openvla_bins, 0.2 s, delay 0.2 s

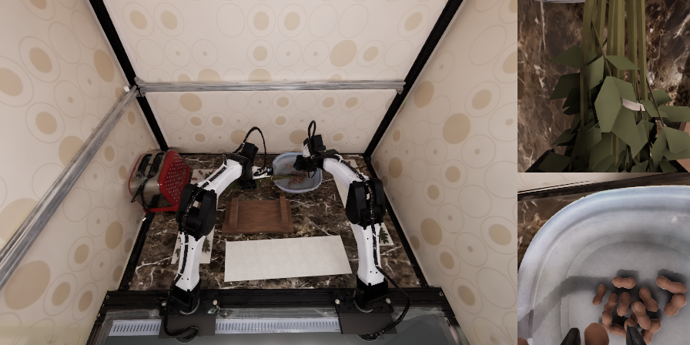R 196 -33 1049, -30 10 95, 95 13 29, 34. L -43 32 991, 12 27 95, 12 95 -29, 74. Camera 896, 0 -64 -77

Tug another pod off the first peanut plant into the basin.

128 129 128 128 128 128 95 128 128 128 128 128 128 170
